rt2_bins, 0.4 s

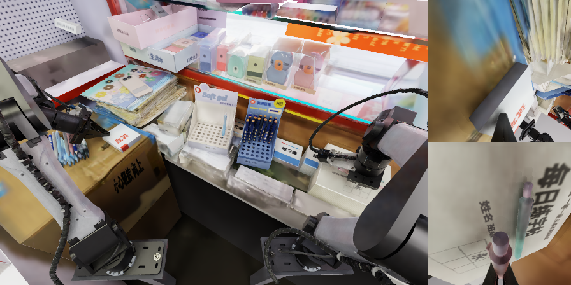R 176 -426 151, 16 -43 -89, 77 -50 38, 8. L 356 367 158, 30 -64 -71, 33 -62 71, 0. Camera -91 10 605, 67 -2 -74, -2 -100 1

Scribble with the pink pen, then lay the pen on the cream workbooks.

0 128 128 128 128 128 128 194 128 128 128 128 128 129 255
